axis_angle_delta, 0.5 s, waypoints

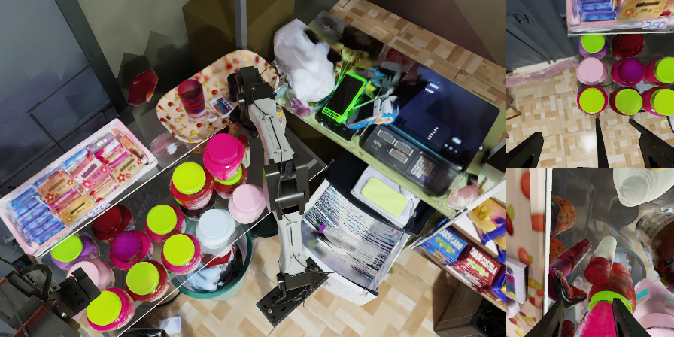R 437 -376 245, 29 -3 -96, -93 -24 -27, 48. L 276 236 407, 49 1 -87, 1 -100 -1, 92. Camera -69 16 1231, 35 -29 -89, -64 -77 0

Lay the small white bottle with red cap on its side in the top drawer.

right position: -0.1 0.2 -2.7; rotation: 0.46 -0.11 -0.88 13.2; gripper: 4.7
left position: 0.0 0.0 0.0; rotation: 0.09 -0.99 0.06 0.1
